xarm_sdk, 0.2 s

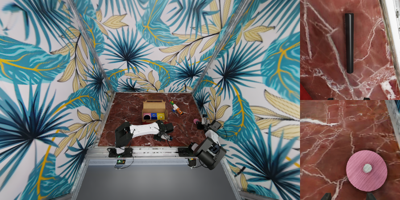R 245 -448 87, 73 -7 -68, -11 -99 -1, 37. L 115 -25 96, 7 -2 -100, -94 35 -7, 30. Camera -105 62 890, 63 -2 -78, -1 -100 2
right.set_servo_cartesian([245.2, -447.9, 86.9, -178.9, -46.9, -7.0])
right.set_gripper_position(337)
left.set_servo_cartesian([114.5, -25.2, 95.9, -176.0, 0.0, -110.4])
left.set_gripper_position(280)

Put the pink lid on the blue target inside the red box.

right.set_servo_cartesian([240.7, -459.7, 90.9, -180.5, -51.1, -9.1])
right.set_gripper_position(341)
left.set_servo_cartesian([114.5, -25.2, 95.9, -175.9, 0.0, -110.4])
left.set_gripper_position(278)
